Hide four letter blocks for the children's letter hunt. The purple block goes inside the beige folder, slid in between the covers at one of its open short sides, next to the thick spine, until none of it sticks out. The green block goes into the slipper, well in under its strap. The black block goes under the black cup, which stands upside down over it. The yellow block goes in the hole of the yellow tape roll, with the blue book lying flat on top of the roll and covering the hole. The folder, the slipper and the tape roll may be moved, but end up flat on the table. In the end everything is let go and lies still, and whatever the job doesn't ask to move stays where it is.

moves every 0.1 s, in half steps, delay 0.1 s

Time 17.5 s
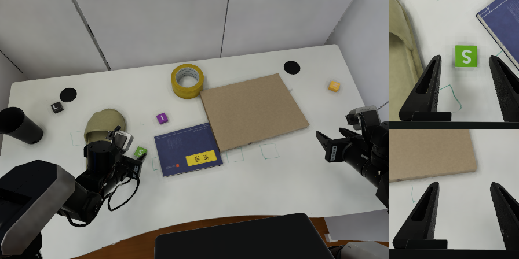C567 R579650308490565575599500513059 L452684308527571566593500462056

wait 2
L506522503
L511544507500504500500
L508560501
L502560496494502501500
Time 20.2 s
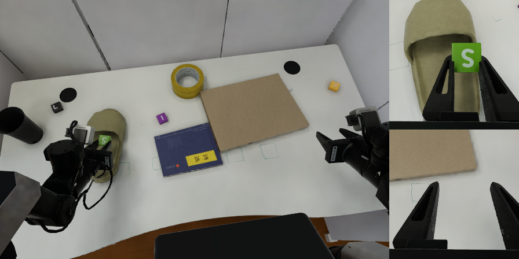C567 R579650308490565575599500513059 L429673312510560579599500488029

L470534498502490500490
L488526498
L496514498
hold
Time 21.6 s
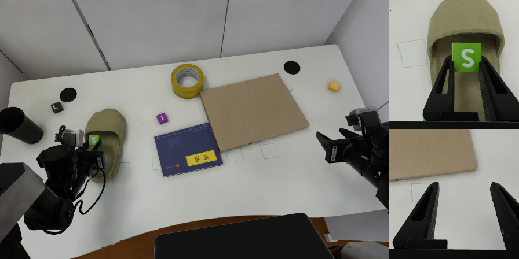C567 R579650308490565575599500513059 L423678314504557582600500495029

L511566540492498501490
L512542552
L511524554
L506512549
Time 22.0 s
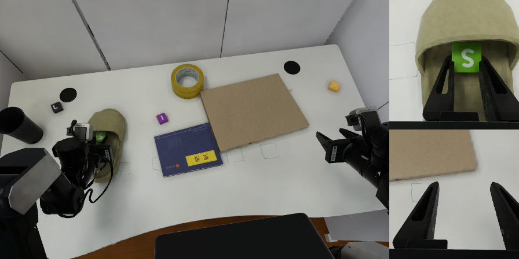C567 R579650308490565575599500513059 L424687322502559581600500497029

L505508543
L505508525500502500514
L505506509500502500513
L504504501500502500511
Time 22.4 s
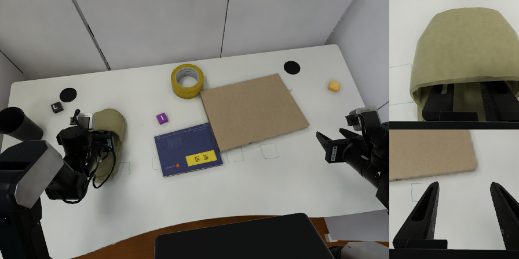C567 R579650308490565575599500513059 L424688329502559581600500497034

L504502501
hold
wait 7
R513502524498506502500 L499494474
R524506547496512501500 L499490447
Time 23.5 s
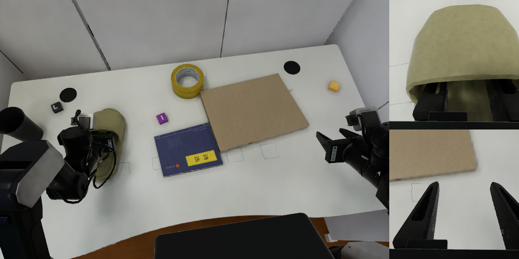C567 R580650308491565575599500512059 L425688328503558581600500497040

R545520586492524501500 L492464416
R560536612488530500500 L488432408498498500500
R571554626486532502500 L469390411500492500506
R575568626486534502500 L455364422502488498506
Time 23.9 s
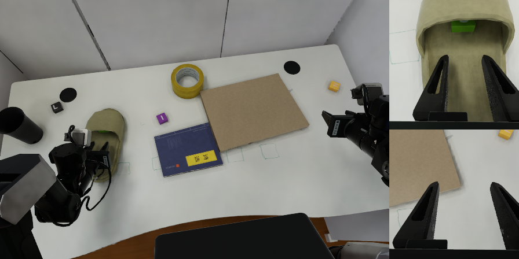C567 R588651324502567574600501497059 L424683312502562578600501497041

R579580623484534502500 L443352422506486499512
R578586619484532502500 L440350418508484501510
R581596611484532502500 L442368414506482501510
R581602605486532502500 L448382415506484501505
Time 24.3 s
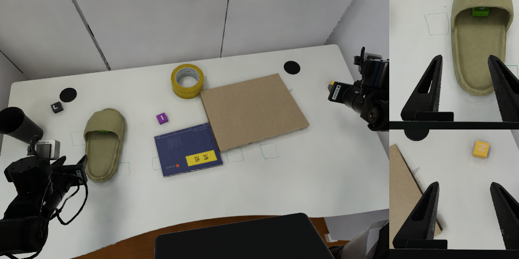C567 R603662348518571568596501473059 L415664296496567574600500505055

R572602588486528502500 L461406439510488501500
R562598570488524502500 L473434458510490501500
R543580546492516503500 L487466478506494501500
R529564526494508501500 L495484491
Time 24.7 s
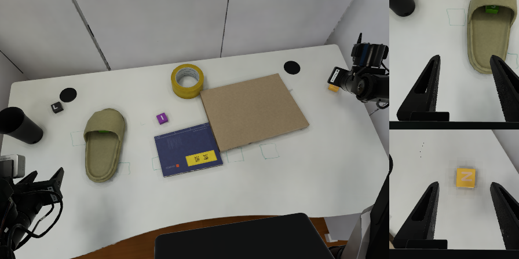C567 R615677364528575560590501457059 L408651285491566575599500512059

R513540508494504501500 L498494498
R506516503
R504502502
R504500501
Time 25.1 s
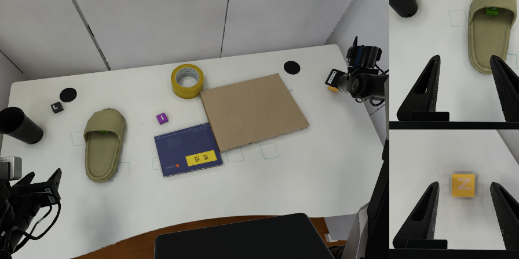C567 R618683366529577557589500454059 L408650285490565575599500513059

hold
hold
hold
hold
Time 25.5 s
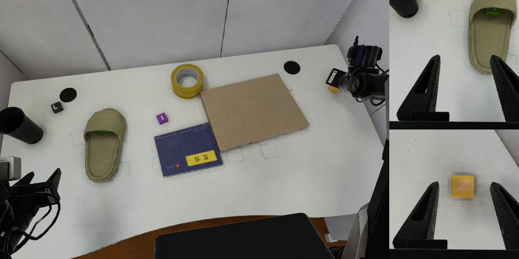C567 R618683366529577557589500454059 L408649285490565576599500513059

hold
R503520506
R504542513500502500500
R505554509
R500556500
R498536498498500500485
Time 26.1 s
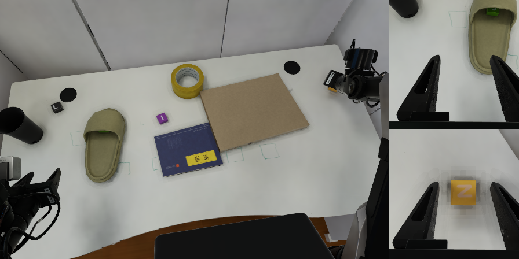C567 R619689368530577557588500453059 L408649285490565576599500513059

R498524498500500500485
R498512500500500500460
R496506499500500500460
R496504499498500500468
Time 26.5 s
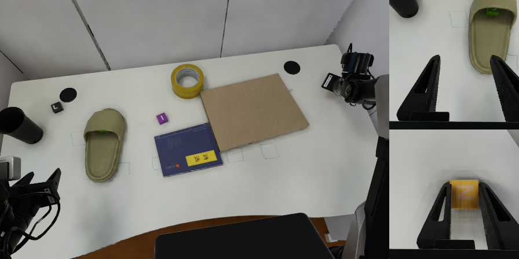C567 R619692368530576557588500453031 L408649285490565576599500513059

R498504500498498500472
R498504498498498500472
R496506498500500500472
R496504499
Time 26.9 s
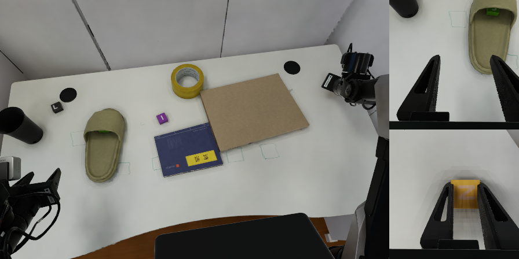C567 R620692368531576557588500452029 L408649285490565576599500513059

hold
hold
hold
R483484504500496500490
R467466508500490500490
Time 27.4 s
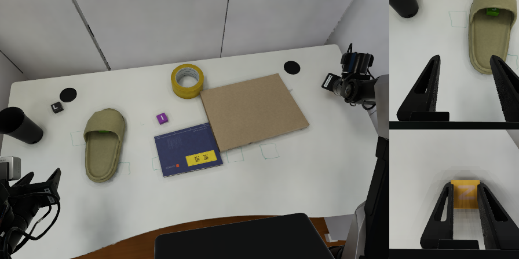C567 R619692368531576557588500452029 L408649285490565576599500513059

R421452518504480501490
R388444528510472501490
R361446533512464502490
R357452530512464502490
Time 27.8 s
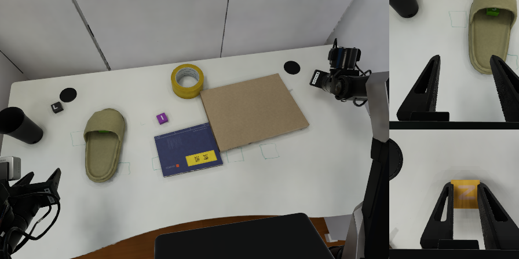C567 R603686371522576561594500465029 L408649285490565576599500513059

R356462524510464501490
R356466522510464501490
R354468520512466502490
R355470518512466502490
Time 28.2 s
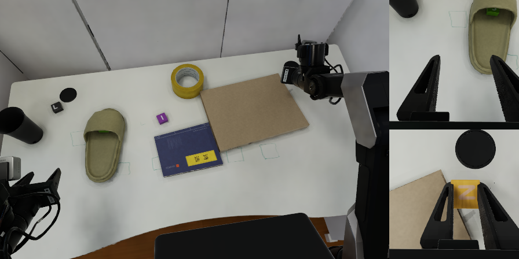C567 R575682375506573568599501489029 L408649285490565576599500513059

R351474513510464501490
R352478509510464503490
R354484504508466503490
R355486502508466501490
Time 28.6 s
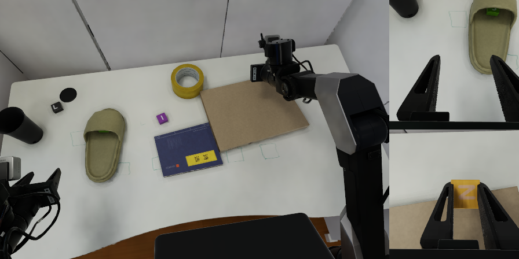C567 R547677377489568573599502513029 L408649285490565576599500513059

R353488497510466501490
R352490493510466503490
R352494489508466503490
R354494488508466503490
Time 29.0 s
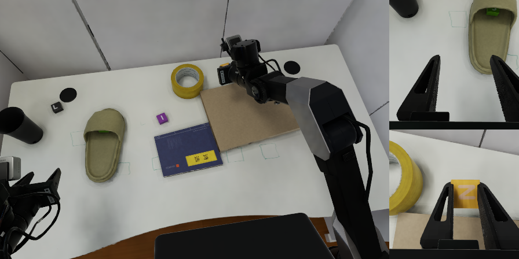C567 R518674376471563572593501536029 L408649285490565576599500513059

R373498488508470503490
R391504486506474503490
R427510491504482501490
R452512496504488501490
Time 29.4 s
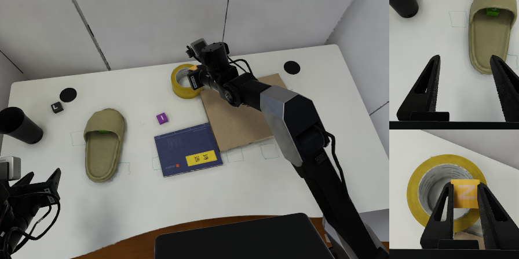C567 R494674373457560567584500554029 L408649285490565576599500513059

R476508499
R494502501
R500496500
R500492500
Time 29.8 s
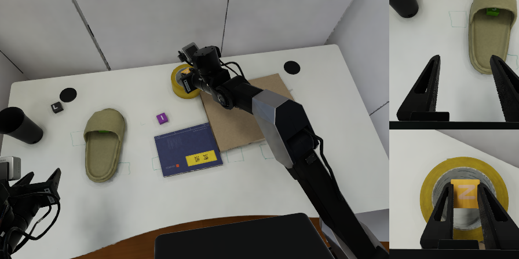C567 R490676373455559566582500557029 L408649285490565576599500513059

R500490502
R500490502
R498494502
R500494502
R500494502
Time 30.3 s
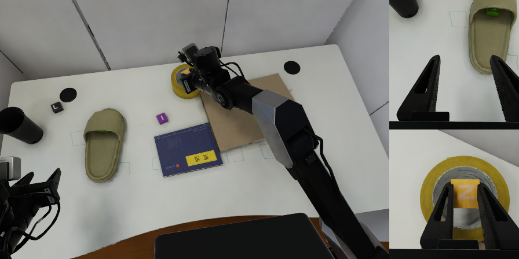C567 R490676373454560566582500557029 L408649285490565576599500513059

hold
hold
hold
hold
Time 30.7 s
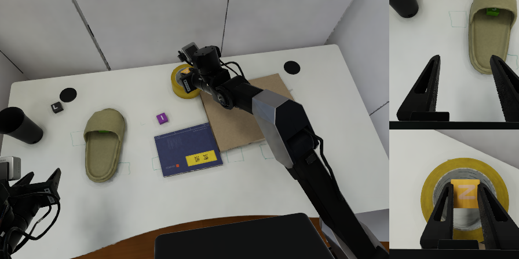C567 R489676373454559566582500557029 L408649285490565576599500513059

hold
R499518504
R497534508
R497546512
R497560510
R499556508
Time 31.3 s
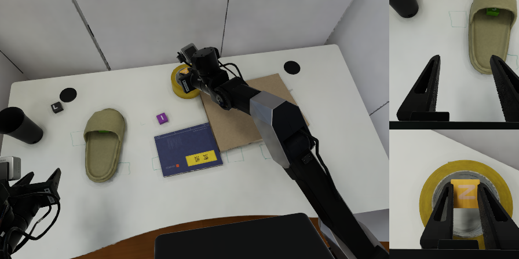C567 R488679374453558567582500557029 L408649285490565576599500513059

R499546508
R499528504498502500514
R502516502498502500510
R504510501498502500508
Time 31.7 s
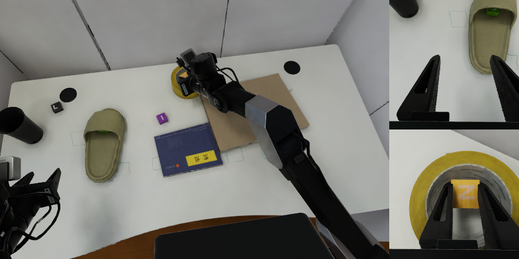C567 R488685375454559566582500557034 L408649285490565576599500513059

R504506501
R504506501
R504506502
R502504502
hold
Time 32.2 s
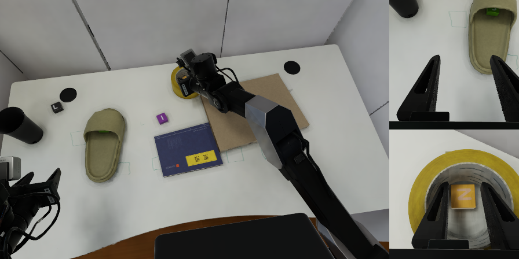C567 R488685375454559566582500557038 L408649285490565576599500513059

hold
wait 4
R505482493
R510464487
R512448453493488491495
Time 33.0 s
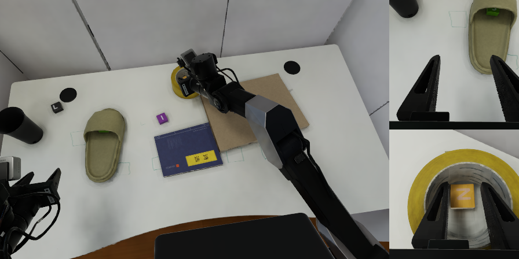C567 R488685375454559566582500557038 L408649285490565576599500513059

R509434427490478485495
R498444401483464476481
R486466389477456471483
R480490387475452471479
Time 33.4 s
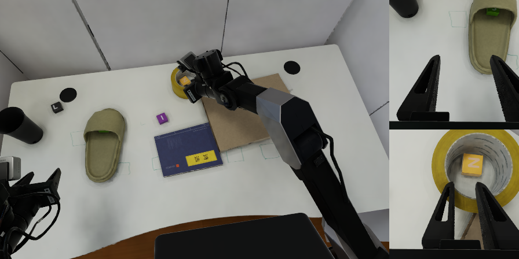C567 R491679361454572551571495570023 L408649285490565576599500513059

R484508391473454472487
R489514410477462477490
R489518424482466482500
R491526446488476486500
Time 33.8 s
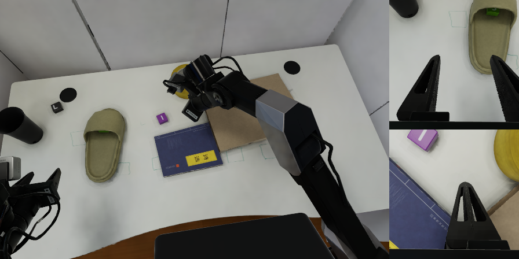C567 R490680341458588525547497588000 L408649285490565576599500513059

R492528465491486493500
R494518483494494497500
R497508492
R495500495
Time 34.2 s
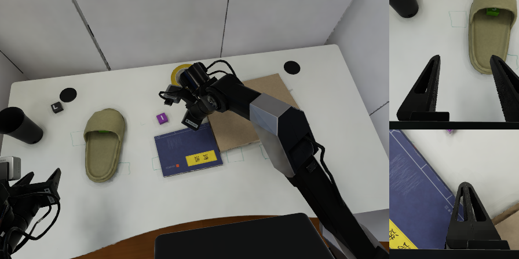C567 R489685335462591516540500592000 L408649285490565576599500513059

R494498497
R494498497
R494498497
R494498497
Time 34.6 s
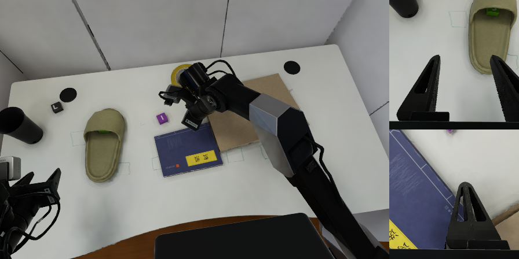C567 R489685335462591516540500592000 L408649285490565576599500513059

R496498498
hold
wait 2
R507510505
R517522510
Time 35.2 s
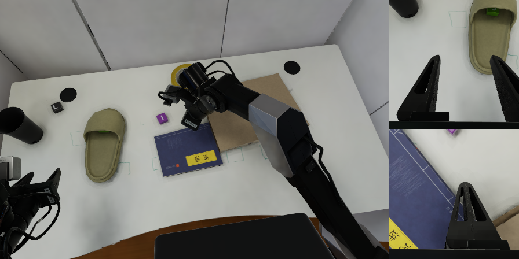C567 R489685335461591516539500592000 L408649285490565576599500513059

R515538508
R514548504
R506536481
R505520458
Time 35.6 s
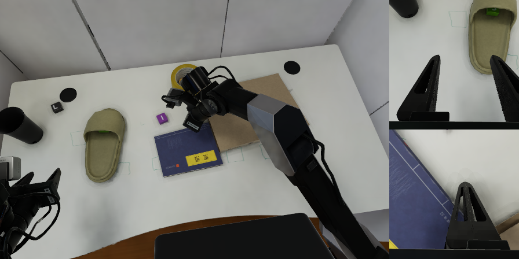C567 R490691336461590516539500592000 L408649285490565576599500513059

R503502448
R499492441
R500494439
R502494440
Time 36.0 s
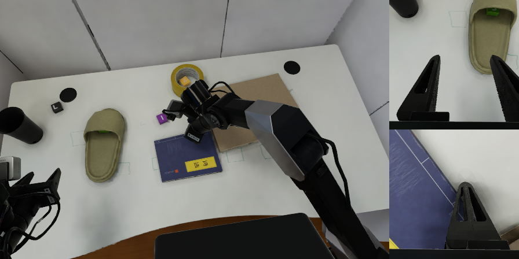C567 R490693327460590517539500592000 L408649285490565576599500513059

R503496448
R504500452
R506502470
R504502484
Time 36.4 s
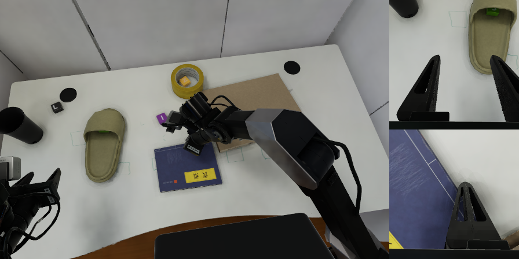C567 R490692319460590517539500592000 L408649285490565576599500513059

R505504495
R502504496
R503504494
R503504494
R502504496
R502504496
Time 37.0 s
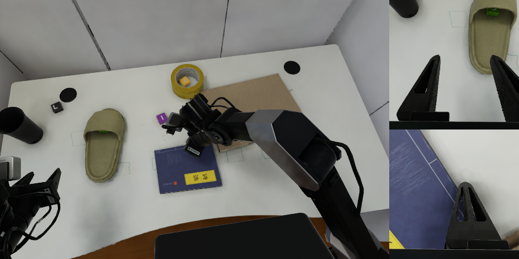C567 R490692318460590517539500592000 L408649285490565576599500513059

R502504496
R502504496
R502504496
R502502498
R502502498
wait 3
R501480504 L519508508500510500500
R501458510 L538520517500522500500
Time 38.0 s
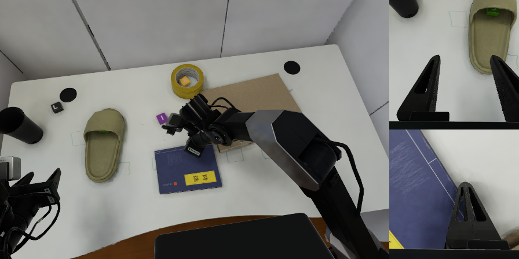C567 R491692317461591516539500592000 L408649285490564576599500512059

R513448506507506509500 L573544527498538500482
R524444501516516518500 L593566530494548499482
R542454487517520522500 L612584526492554499473
R551464480519522525500 L616592523490556499482
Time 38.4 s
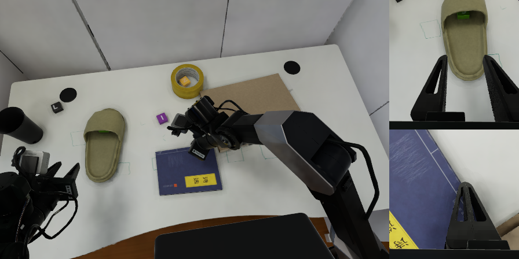C567 R495688314459589519544501590000 L422654291509562578599501487039

R562474476519524525500 L621600513490556501475
R566480472519524525500 L618602509490554501483
R564482470517522522500 L617606499488556500482
R562484470516520520500 L614606494490554501490
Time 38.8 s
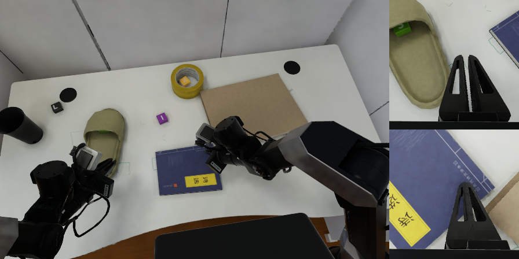C567 R506687307451580534557500582000 L444668295537562569587502451006

R549490478514516518500 L594598492492542501500
R538496485512514516500 L576590489492534501500
R521508497507508509500 L542574487492520501500
R510522503504504502500 L515558492494508501500
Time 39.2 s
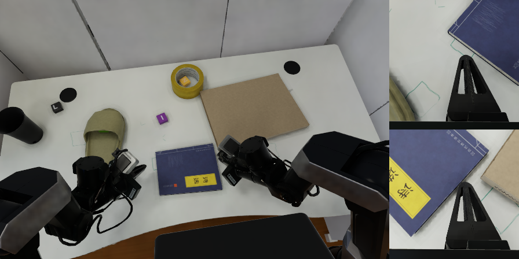C567 R515687301447572544565501576000 L460683295554563556571501430000

R501514510 L503536492494502501500
R498502512 L501520494
R496492514 L501508496
R496488514505502505500 L502504496
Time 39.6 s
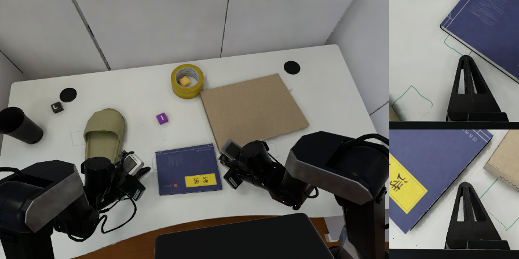C567 R516690301448573544565501576000 L461688295555564554570501428000

R496488514505502505500 L502504496
R496488514505502505500 L502504498
R497490510 L502504498
R497492508
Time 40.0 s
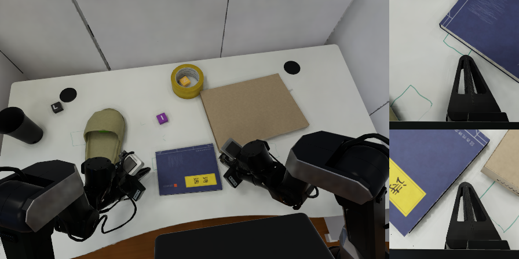C567 R516690302447572545565501576000 L461689295555564554570500428000

R499496504
hold
hold
hold
